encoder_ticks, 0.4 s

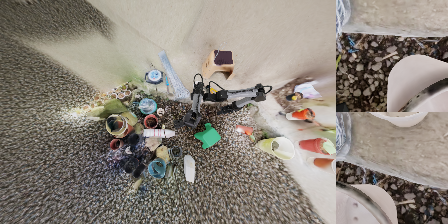R joints 70 92 64 -45 25 74, 183 23 382, 49 11 -86, -8 -98 -18, 11. L joints -37 74 53 -55 7 -23, 195 103 384, 13 -24 -96, -27 -94 20, 7. Camera -78 473 1327, 22 -6 -97, -28 -96 0
2849,3094,2782,1537,2333,2888,11,1628,2889,2655,1427,2123,1785,7

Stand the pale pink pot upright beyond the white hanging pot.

2850,3095,2783,1535,2333,2894,0,1629,2887,2652,1427,2125,1788,30
